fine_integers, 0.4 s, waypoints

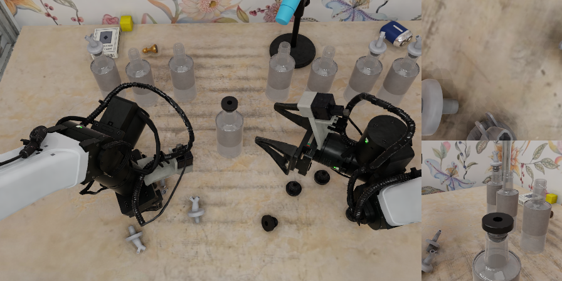R 367 -70 146, 46 89 0, 89 -46 0, 74. L 284 149 32, 12 -26 -96, -91 -41 0, 48. Camera -8 0 705, 52 5 -85, 3 -100 -4
36747,-7010,14623,-15525,-9491,-15522,7407,28378,14874,3193,24932,-16081,3655,4800

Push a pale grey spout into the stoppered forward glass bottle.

36755,-7013,14628,-15530,-9498,-15530,7542,28598,14637,2027,25168,-15818,3611,4782
